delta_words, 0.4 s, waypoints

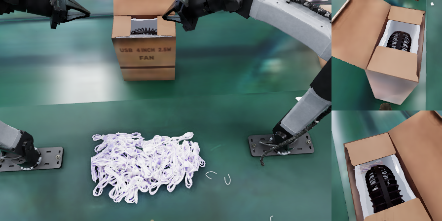R -6 527 538, -78 58 24, 30 1 95, 0. L -230 519 545, 83 51 22, 27 -1 -96, 0. Camera 809, -1 90 43, 100 2 0

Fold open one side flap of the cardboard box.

R left 66 down 28 away 8 tipnear 2 cw 8 tipright 5 L right 1 away 1 tipaway 0
